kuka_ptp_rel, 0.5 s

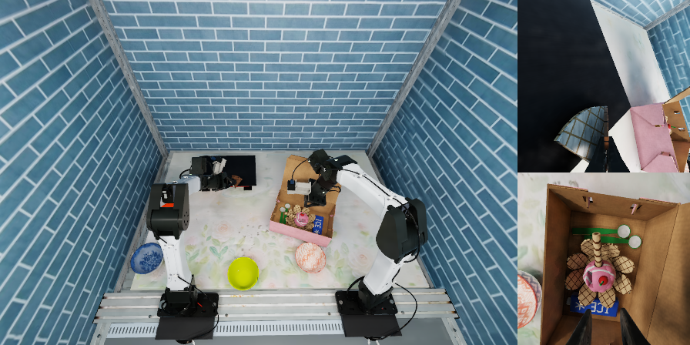R joints 23 102 89 -68 -14 -58, 324 -128 153, 4 28 -96, 99 -15 0, 27. L joints 1 119 75 -9 52 -10, 472 173 96, 37 -79 -49, -33 -60 73, 2. Camera -135 77 889, 64 -2 -77, -1 -100 1

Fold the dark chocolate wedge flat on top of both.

R: GRIP(27.2)
L: PTP_REL {A1 0.10, A2 0.04, A3 -0.17, A4 0.24, A5 0.15, A6 0.14}
L: GRIP(13.7)
